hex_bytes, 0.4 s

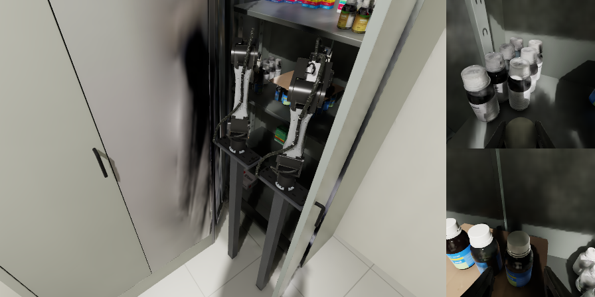R 431 478 1026, 56 19 80, 82 -1 -57, 50. L 191 591 1269, 46 22 86, 88 -2 -47, 30. Camera 696, 0 66 75, 100 0 0

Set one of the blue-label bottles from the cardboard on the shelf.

8008008008008008007827B38098237EC80A7FFFFF
